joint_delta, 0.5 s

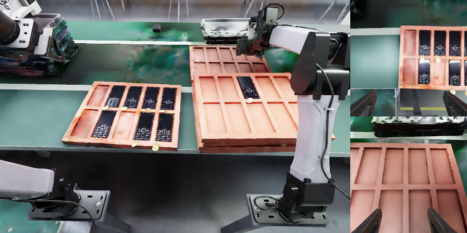R joints 1 134 116 -23 1 0, 639 -303 123, 75 0 -66, 0 -100 0, 66. L joints 12 77 99 -84 6 11, 280 353 305, 47 0 -88, -1 -100 0, 92. Camera -98 8 544, 62 1 -78, 2 -100 0

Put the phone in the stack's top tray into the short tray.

R516303349416509509501
